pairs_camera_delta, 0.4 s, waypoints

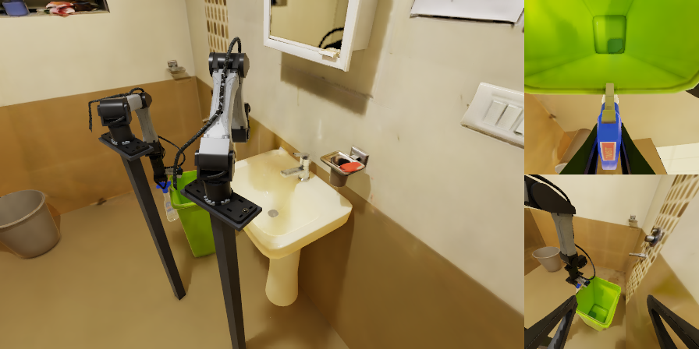R -181 -213 1088, -61 -29 74, 76 -49 43, 92. L -532 60 1411, -1 79 61, 31 58 -75, 25. Camera 638, 0 -80 -60

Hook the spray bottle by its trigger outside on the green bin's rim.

R: position x=+0 y=+0 z=+0 rotation rx=-0.3 ry=+0.6 rz=+0.3 grip=+1 | L: position x=+6 y=+20 z=+7 rotation rx=-1.1 ry=-0.1 rz=-0.6 grip=-25
